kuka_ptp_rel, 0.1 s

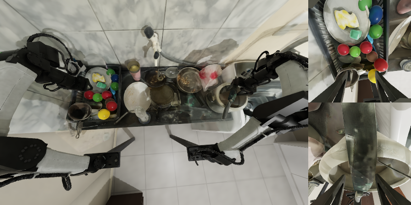R joints -33 137 127 -88 0 -3, 362 -542 153, -12 7 -99, -50 -87 0, 66. L joints 10 114 102 -70 3 19, 410 371 210, 15 -2 -99, -17 -99 0, 63. Camera 172 10 666, 27 -5 -96, -6 -100 3

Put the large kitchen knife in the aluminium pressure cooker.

R: PTP_REL {A1 -0.06, A2 0.07, A3 0.11, A4 -0.02, A5 0.01, A6 -0.06}
R: GRIP(66.1)
L: GRIP(63.3)
